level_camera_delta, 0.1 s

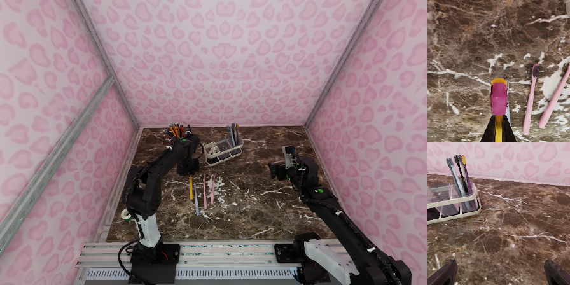R 293 685 440, -18 48 86, 98 0 20, 92. L -124 795 441, 2 100 2, 100 -2 8, 7. Camera 889, -1 77 63, 100 1 0

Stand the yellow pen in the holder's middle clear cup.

R500500500500500500501 L523452521527498504493
